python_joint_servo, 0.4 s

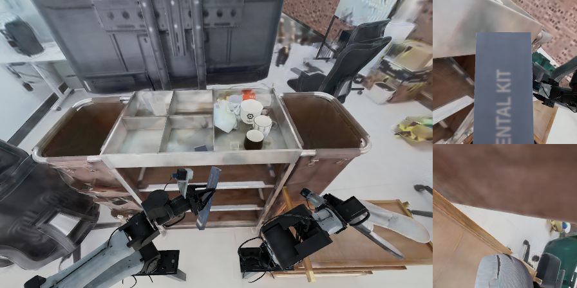R joints -69 77 37 -7 -27 -107, 196 -517 219, 65 -40 -65, 45 -48 75, 32. L joints -48 37 28 3 11 -31, 177 -15 395, 51 -86 -10, -70 -48 53, 34. Camera -107 -41 958, 66 0 -75, -2 -100 -2
right.servo_j([-1.201, 1.337, 0.638, -0.122, -0.476, -1.865])
right.gripper.move(0.032)
left.servo_j([-0.840, 0.647, 0.494, 0.056, 0.194, -0.549])
left.gripper.move(0.034)

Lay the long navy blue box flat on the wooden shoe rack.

right.servo_j([-1.327, 1.592, 0.667, 0.168, -0.581, -1.925])
right.gripper.move(0.000)
left.gripper.move(0.000)
